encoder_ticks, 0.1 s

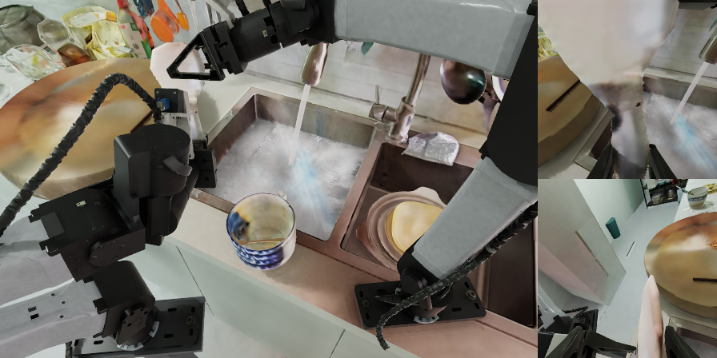R joints 34 88 78 -22 -53 -4, 267 111 478, -2 95 -32, 93 -10 -36, 66. L joints -54 31 19 -8 -45 -13, 230 115 367, 96 -13 -25, -14 -99 -2, 30. Camera -165 11 722, 64 -2 -77, -8 -100 -3
2435,3053,2938,1799,1446,1997,66,1434,2403,2268,1954,1539,1895,30

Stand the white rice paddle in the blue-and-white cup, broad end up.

2440,3064,2931,1815,1469,2005,66,1434,2398,2271,1971,1539,1898,0
